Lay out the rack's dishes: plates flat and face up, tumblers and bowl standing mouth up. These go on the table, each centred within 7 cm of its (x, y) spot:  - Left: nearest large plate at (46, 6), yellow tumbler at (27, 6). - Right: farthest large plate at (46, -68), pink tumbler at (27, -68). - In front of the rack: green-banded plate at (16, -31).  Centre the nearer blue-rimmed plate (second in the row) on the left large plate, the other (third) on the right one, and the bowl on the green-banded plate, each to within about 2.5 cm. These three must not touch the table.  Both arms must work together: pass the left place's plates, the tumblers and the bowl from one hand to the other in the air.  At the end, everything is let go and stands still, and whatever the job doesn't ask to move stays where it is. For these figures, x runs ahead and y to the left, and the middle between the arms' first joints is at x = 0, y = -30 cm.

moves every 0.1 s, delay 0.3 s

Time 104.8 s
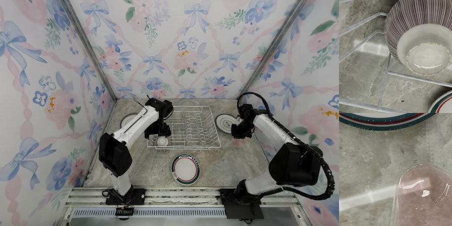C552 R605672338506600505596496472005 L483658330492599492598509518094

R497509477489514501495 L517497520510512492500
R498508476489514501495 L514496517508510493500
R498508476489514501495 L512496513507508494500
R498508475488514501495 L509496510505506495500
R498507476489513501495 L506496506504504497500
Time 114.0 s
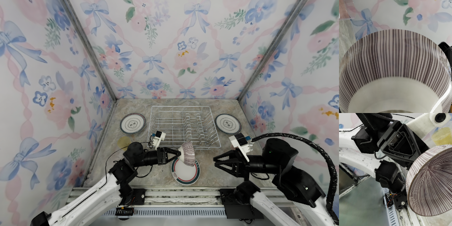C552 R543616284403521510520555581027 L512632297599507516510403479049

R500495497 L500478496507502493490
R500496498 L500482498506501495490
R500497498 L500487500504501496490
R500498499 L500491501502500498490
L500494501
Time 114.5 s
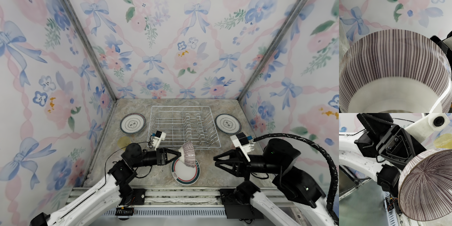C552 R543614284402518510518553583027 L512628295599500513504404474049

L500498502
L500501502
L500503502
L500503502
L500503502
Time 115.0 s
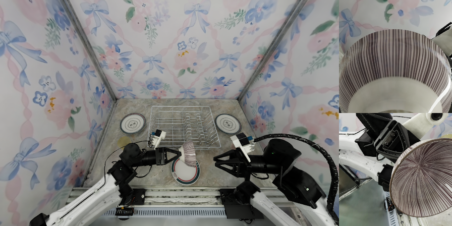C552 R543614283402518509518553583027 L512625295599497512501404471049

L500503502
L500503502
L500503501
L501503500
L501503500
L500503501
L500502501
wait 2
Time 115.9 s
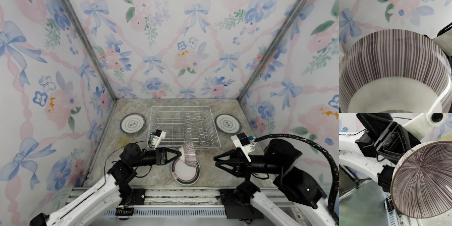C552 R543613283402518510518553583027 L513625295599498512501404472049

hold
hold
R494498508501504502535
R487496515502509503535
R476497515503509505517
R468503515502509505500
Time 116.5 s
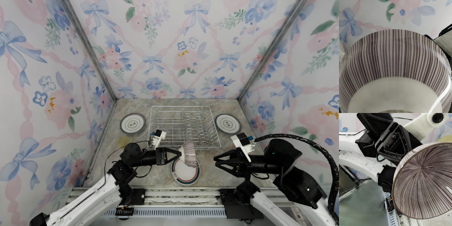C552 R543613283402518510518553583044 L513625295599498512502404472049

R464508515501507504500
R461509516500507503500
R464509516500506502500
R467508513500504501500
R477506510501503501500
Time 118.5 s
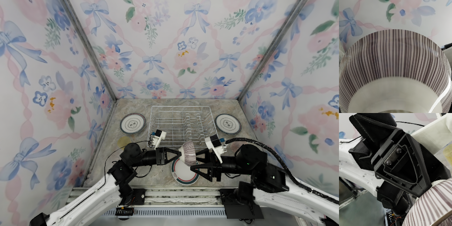C552 R521617284402516510517553583061 L513625295599498512502404472049

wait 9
R501501500500500500460
R501501500499500500460
R501501500500500500460
R501500500500500500478
R500498499500499500492
R500497495502497501500
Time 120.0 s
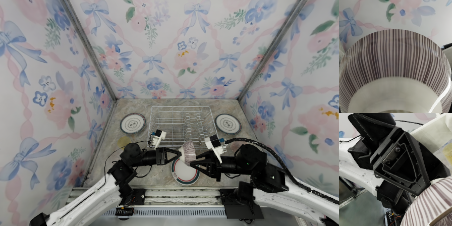C552 R521618285402516511518553583008 L513625295599498511501404472049

R500497495502497501500
R500497496502497501500
R499498496501497500496
R499498496501497500496
R499498496501497501496
R500497496501497501496
R500497496502497501496
R499497496501497501496
R499498496
R499498496
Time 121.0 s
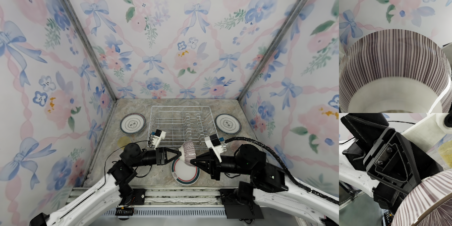C552 R521619285402517512519554582004 L512625295599498512502404471049

R500497496
R499498496
R499498496
R499498496
R499498496
R499498496
R499498496
R499498497
R499498497
R499498497 L499502498499501500525
R500498497 L498504495498503501525
R500497497 L489506491498505502522
R501499512498508500496 L480508486502507503500
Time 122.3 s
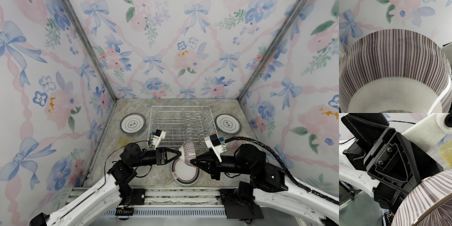C552 R521619285402517511519554582004 L512625295599498512502404472051

R503500520500513497496 L468509488503505503500
R504501521503514493496 L461513488503504503500
R505511521507514483496 L460518507503492504500
R506518520510513475496 L463522524501482504500
R509534520512511463496 L466523541500474504500
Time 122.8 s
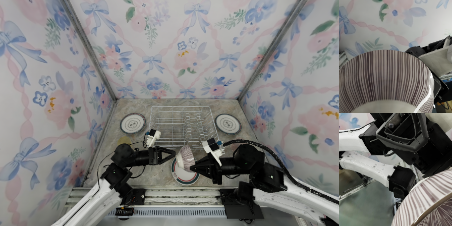C552 R520620280402519500510552585004 L502620294599494513497403474073

R513551520514510453496 L465523553499468504500
R516563521515509445496 L469521550499469504500
R521567520516508440496 L473520546500472504500
R524566521518507439496 L480521536499479505500
R527560522520505440496 L485522529499484506500
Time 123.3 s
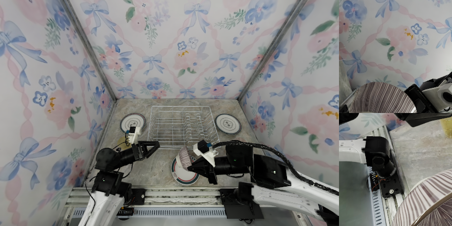C552 R518629280416555503525533591004 L487619307589491545505404472073

R526557523521504442496 L490521520500489506500
R526555524521503444496 L494519512501493506500
R523556522520502451496 L496518508502496507500
R522557520518502457496 L498519507502497507500
R523552518516503468496 L498519506502497507500
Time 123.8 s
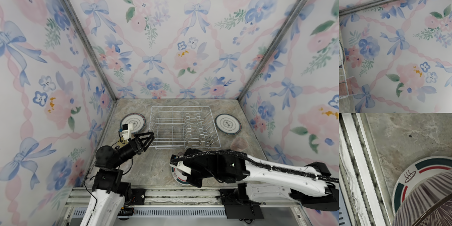C552 R516654281468594509530500595004 L482620315580492559508403476073

R523546517514503478496 L499518506502498507500
R526530517512504485496 L499517505502498506500
R529523517511505487496 L499514503502499506500
R527513517511505487496 L499508501502499504500
R526508518511505488496 L500503500503500503500
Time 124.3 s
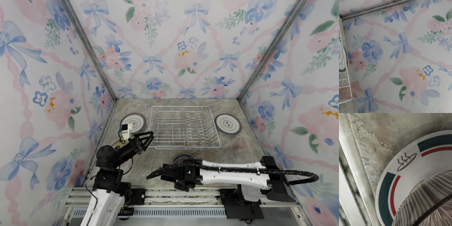C552 R516675280497599514523487596004 L482623316579494560510403477073

R526505518511505488496
R527504517511505487496
R529504517511505487496
R529504517511505487496 L500498499
R528503516510504487496
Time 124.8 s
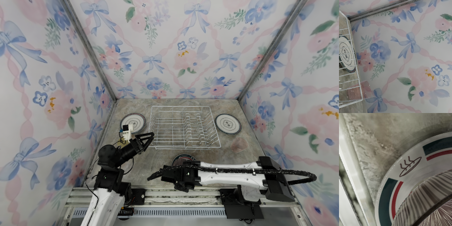C552 R516678280496599514523488596004 L482625317579496561514404475073

R524501515509503488496 L500498499
R519499513508502491496 L501498499
R514498510507501494496 L500498500
R509498508505501496496
R505498505503500498496
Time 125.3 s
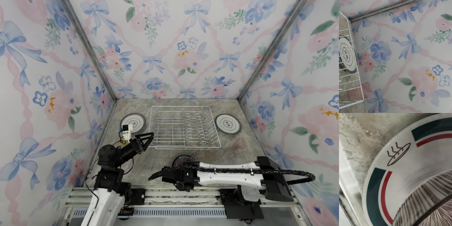C552 R521679282505598519525481595004 L481625317579496561515404475073

R502499503
hold
hold
hold
hold
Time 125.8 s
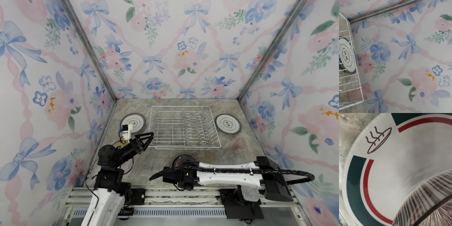C552 R523679284509597523525475594004 L481625317579496561514404475073

R497502499
R495504500500500502496
R493510500
R492515501
R492519501
R492521501
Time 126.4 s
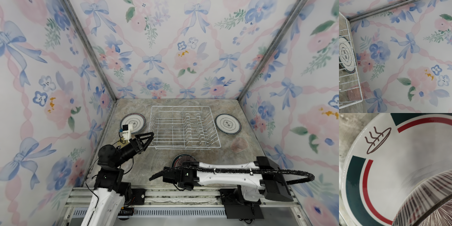C552 R523679284508597524525475594004 L481625317579496561514404475073

R494517501
R495513501499500501496
R495508500
R496506500
R496505500
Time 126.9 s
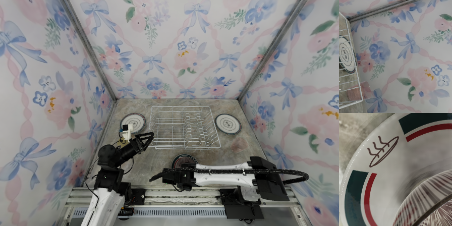C552 R522685284509597524525475594004 L481625317579496561514404475073

R496505500
R496505500
R496505500
R496505500
R497505499
R497504499
R497504498
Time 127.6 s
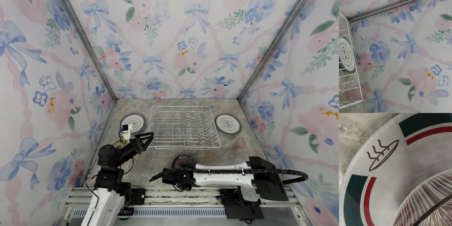C552 R522686285508597524525474593004 L481625317579496561514404475073

R498504498
R498504498
R499503497498500499524
R501501496498500499524
R504492494498500497517
R507480492498500497500
R506465490
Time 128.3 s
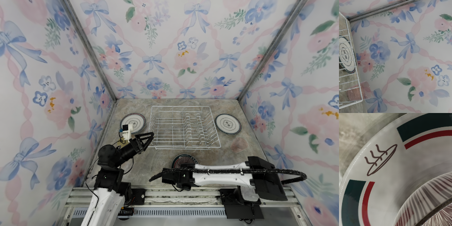C552 R522688285509597524525474593026 L481625317579496561514404475073

R504454489
R502452488
R502453486500500501500
R503461487500500502500
R503467489500500503500
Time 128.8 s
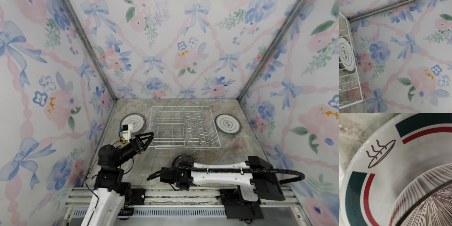C552 R520680284511597523525475594026 L481625317579496561514404475073

R504474492
R504479494
R505481494
R504482494
R504482494
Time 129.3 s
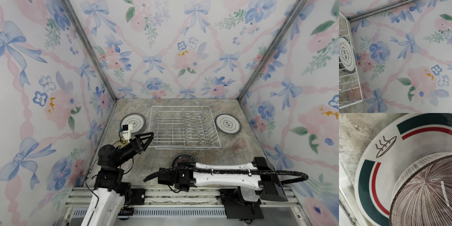C552 R519674282510597523524475594026 L481625317579496561514404475073

R504482494
R502484495
R502490496
R501498498
R501502499
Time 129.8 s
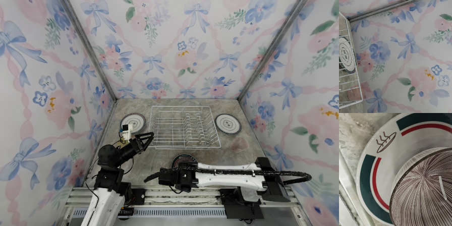C552 R520670281508597524525475594026 L481625317579496561514404475073

R500502499
R500502500
R500502500
R499502500
R499502500
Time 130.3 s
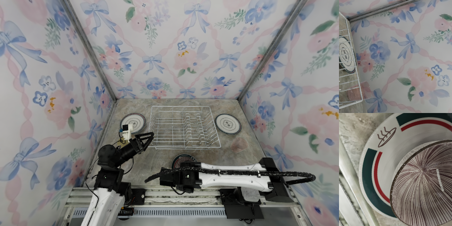C552 R520669281508597523525476594026 L481625317579496561514404475073

R500502500
R500502500
R500502500
R500502500
R500502500
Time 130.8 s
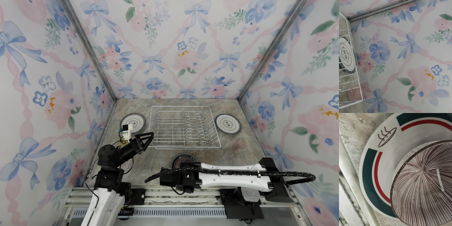C552 R520669281508597523525476594026 L481625317579496561514404475073

R500502500
R500502500
R500502500
hold
hold
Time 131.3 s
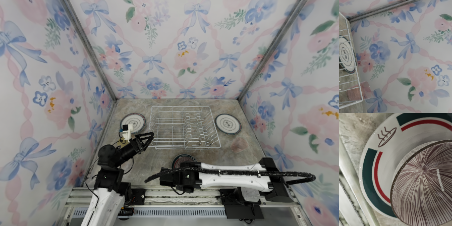C552 R520669281508597523525476594026 L481625317579496561514404475073

hold
hold
hold
hold
hold
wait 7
done
